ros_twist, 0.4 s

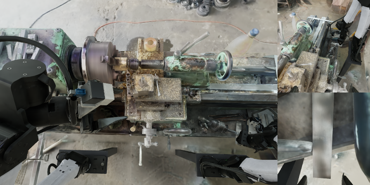R 114 -458 843, -2 -5 -100, -30 -95 5, 41. L 182 105 1346, 19 -90 -40, -98 -21 1, 59. Camera 102 52 1722, 28 2 -96, 2 -100 -2

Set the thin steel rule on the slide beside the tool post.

right_twist: {linear: {x: -0.006, y: -0.001, z: -0.032}, angular: {x: 0.00, y: -0.01, z: 0.00}}
right_gripper: {position: 0.040}
left_twist: {linear: {x: -0.001, y: 0.001, z: -0.001}, angular: {x: 0.00, y: 0.01, z: 0.01}}
left_gripper: {position: 0.058}
